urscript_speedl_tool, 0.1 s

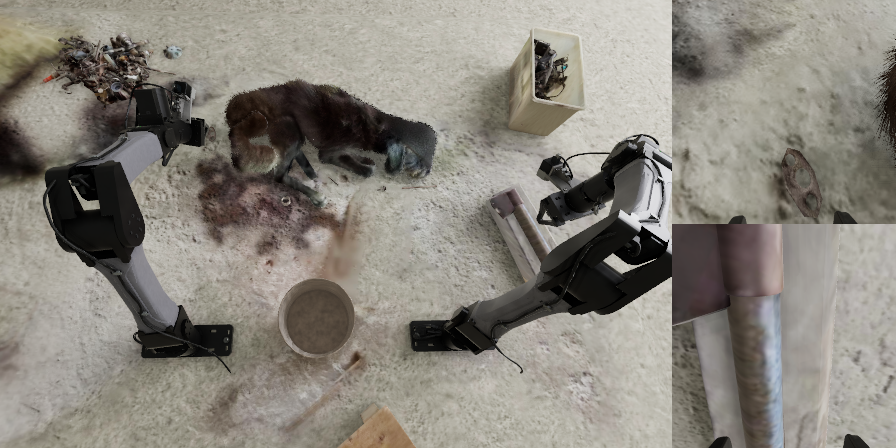R 547 696 285, 4 100 2, 95 -4 32, 56. L -350 750 552, 10 72 69, 99 0 -15, 44. Camera 818, 4 94 34, 100 -4 0

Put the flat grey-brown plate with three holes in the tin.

speedl(in_tool([0.000, 0.000, 0.000, 0.00, 0.00, 0.00]), a=5) # right
rq_move(101) # right
speedl(in_tool([0.003, 0.004, 0.003, 0.00, 0.00, 0.00]), a=5) # left
rq_move(133) # left
